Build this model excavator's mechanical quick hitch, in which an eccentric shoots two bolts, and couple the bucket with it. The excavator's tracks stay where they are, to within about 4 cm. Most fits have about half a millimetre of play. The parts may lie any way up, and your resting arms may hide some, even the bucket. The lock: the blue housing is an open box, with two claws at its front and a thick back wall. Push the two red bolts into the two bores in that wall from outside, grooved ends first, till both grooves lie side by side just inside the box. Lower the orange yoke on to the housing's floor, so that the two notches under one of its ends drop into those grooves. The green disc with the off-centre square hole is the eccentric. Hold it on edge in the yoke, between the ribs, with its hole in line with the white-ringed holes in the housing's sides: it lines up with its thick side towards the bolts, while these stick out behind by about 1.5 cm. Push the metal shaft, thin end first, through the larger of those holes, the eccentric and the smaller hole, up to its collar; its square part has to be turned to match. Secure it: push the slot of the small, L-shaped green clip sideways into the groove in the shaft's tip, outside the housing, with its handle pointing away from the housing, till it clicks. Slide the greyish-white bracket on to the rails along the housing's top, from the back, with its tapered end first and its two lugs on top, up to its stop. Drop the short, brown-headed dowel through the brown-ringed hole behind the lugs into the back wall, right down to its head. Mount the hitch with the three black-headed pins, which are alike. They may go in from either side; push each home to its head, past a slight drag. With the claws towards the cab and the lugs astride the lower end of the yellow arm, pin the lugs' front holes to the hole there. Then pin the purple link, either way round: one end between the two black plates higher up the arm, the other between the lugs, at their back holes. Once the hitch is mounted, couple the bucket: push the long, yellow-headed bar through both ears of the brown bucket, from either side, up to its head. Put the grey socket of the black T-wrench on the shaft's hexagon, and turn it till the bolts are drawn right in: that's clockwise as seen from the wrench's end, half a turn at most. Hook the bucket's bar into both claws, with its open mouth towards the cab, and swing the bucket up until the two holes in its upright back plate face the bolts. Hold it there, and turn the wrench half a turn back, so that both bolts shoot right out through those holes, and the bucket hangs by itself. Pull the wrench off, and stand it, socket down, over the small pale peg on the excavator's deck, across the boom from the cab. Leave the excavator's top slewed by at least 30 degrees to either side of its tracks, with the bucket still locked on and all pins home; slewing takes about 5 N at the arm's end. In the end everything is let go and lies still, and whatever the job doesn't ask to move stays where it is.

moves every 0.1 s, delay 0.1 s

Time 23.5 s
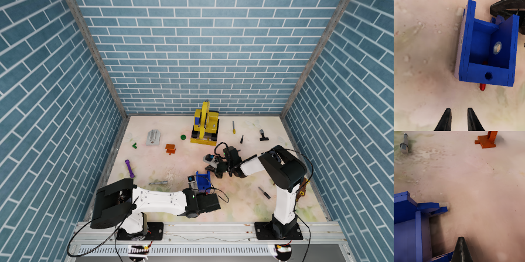C550 R514712361422559518524502597000 L503704318510586549596479519020

L449504485495485508510
L447504484495484508510
L452504485495486508506
L450504484494485508500
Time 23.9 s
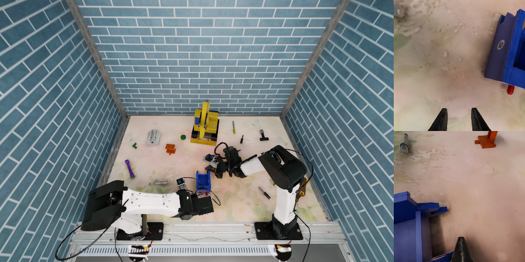C550 R514712361422559518524502597000 L491704315499588547593484533029

L450504484494485509500
L450505483493486509500
L454505484493487508500
L459505485493489507500
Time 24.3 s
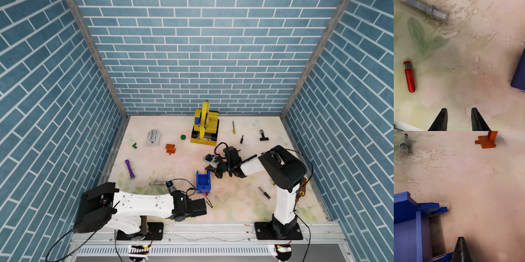C550 R514712361422559518524502597000 L480704312489589544588488545029

L464504485493490507500
L468504487494491506500
L471504488494492506500
L473504489494493506500
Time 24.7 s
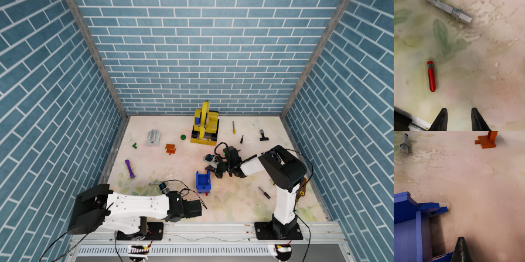C550 R514712361422559518524502597000 L474704310484590541585491552029

L476504490494495506500
L477504490495495506500
L477504490495496505500
L476504490495495505500
